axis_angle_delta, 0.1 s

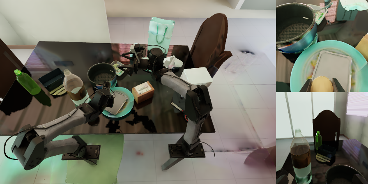R 386 63 355, 15 99 5, 99 -15 -1, 92. L 297 156 155, 82 -15 -55, -21 -98 -5, 30. Camera -193 4 897, 57 -3 -82, -2 -100 2

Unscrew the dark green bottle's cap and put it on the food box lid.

right position: 0.0 0.0 0.0; gripper: 9.2
left position: 1.3 -1.6 -1.8; rotation: -0.71 -0.69 -0.09 5.1; gripper: 1.4
